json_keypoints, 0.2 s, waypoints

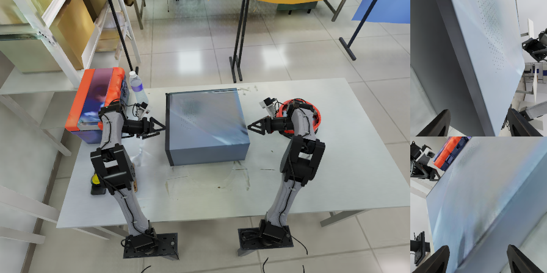R 434 -227 180, 29 86 -43, 60 -51 -61, 68. L 436 185 183, 17 -84 -52, -23 -55 80, 67. Camera -106 10 956, 54 -2 -84, -6 -100 -1
{"right": {"points": [399.5, -330.1, 231.4, 408.0, -205.0, 207.1, 460.6, -249.8, 153.1]}, "left": {"points": [415.8, 284.9, 245.3, 426.0, 160.7, 217.6, 446.4, 208.5, 147.7]}}

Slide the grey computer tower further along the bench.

{"right": {"points": [399.5, -321.4, 222.6, 407.8, -196.9, 196.2, 458.6, -241.8, 142.4]}, "left": {"points": [415.2, 275.3, 239.2, 422.9, 151.5, 210.0, 440.3, 199.0, 140.3]}}
